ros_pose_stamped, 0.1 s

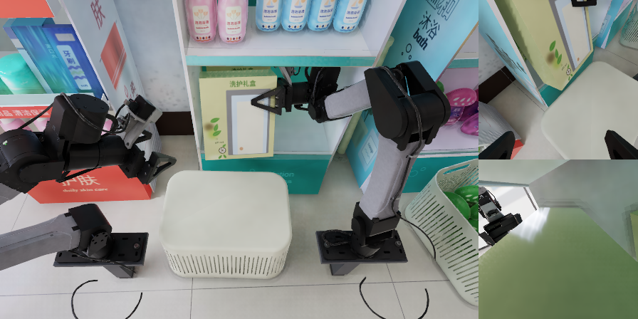R 325 -55 219, -11 99 1, 91 11 -41, 69. L 145 160 233, 53 -61 -59, -76 -65 -1, 92. Camera -245 -2 724, 59 -2 -81, -2 -100 2
right_pose: {position: {x: 0.3254, y: -0.0550, z: 0.2187}, orientation: {x: -0.569, y: -0.415, z: -0.351, w: 0.617}}
right_gripper: {position: 0.0691}
left_pose: {position: {x: 0.1454, y: 0.1601, z: 0.2326}, orientation: {x: 0.809, y: -0.373, z: 0.415, w: 0.187}}
left_gripper: {position: 0.0920}

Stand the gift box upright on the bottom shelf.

right_pose: {position: {x: 0.3269, y: -0.0550, z: 0.2107}, orientation: {x: -0.574, y: -0.412, z: -0.351, w: 0.615}}
right_gripper: {position: 0.0291}
left_pose: {position: {x: 0.1454, y: 0.1602, z: 0.2327}, orientation: {x: 0.809, y: -0.372, z: 0.415, w: 0.187}}
